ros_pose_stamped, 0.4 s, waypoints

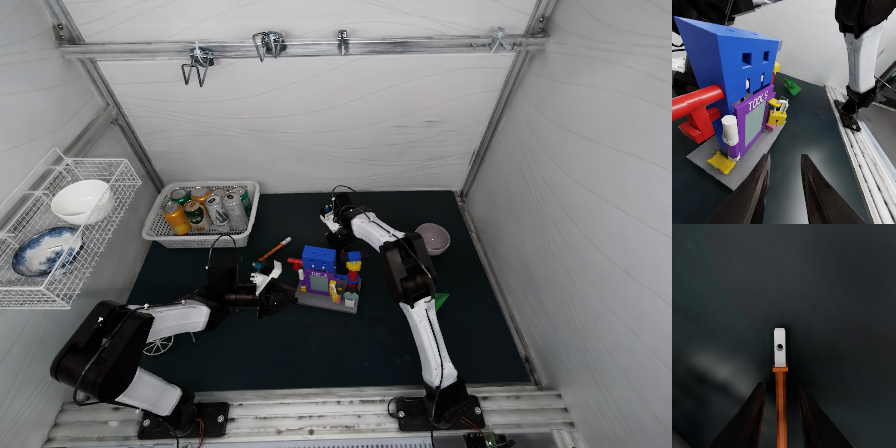R 508 -72 17, 34 23 -91, 57 -82 0, 32. L 259 53 126, 12 -96 -25, -95 -18 25, 30. Camera -138 -58 879, 65 -1 -76, -2 -100 -1
right_pose: {position: {x: 0.5083, y: -0.0720, z: 0.0169}, orientation: {x: -0.932, y: -0.293, z: -0.204, w: 0.062}}
right_gripper: {position: 0.0322}
left_pose: {position: {x: 0.2594, y: 0.0528, z: 0.1259}, orientation: {x: 0.654, y: -0.442, z: 0.402, w: 0.464}}
left_gripper: {position: 0.0303}

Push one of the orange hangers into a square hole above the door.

right_pose: {position: {x: 0.5074, y: -0.0719, z: 0.0154}, orientation: {x: -0.933, y: -0.294, z: -0.198, w: 0.060}}
right_gripper: {position: 0.0184}
left_pose: {position: {x: 0.2593, y: 0.0527, z: 0.1260}, orientation: {x: 0.654, y: -0.442, z: 0.402, w: 0.465}}
left_gripper: {position: 0.0296}
